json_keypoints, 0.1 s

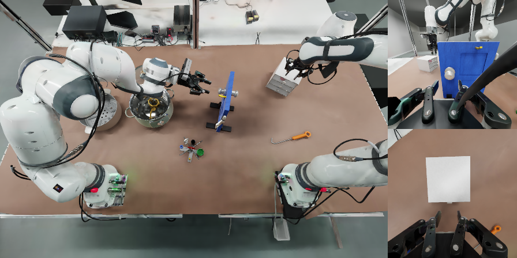R 546 -538 196, 5 -2 -100, -53 -85 -1, 45. L 463 -56 205, -20 -94 -28, -98 21 0, 56. Camera -51 22 935, 35 1 -94, 0 -100 -1
{"right": {"points": [539.3, -535.8, 315.4, 563.1, -510.5, 196.1, 528.7, -565.6, 195.2]}, "left": {"points": [486.5, 56.3, 238.3, 425.5, -48.5, 205.0, 499.6, -64.3, 205.0]}}

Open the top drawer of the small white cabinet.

{"right": {"points": [543.8, -532.6, 303.5, 566.0, -508.2, 183.7, 531.8, -563.1, 183.7]}, "left": {"points": [486.5, 56.3, 238.3, 425.2, -48.6, 205.1, 499.8, -64.4, 204.9]}}
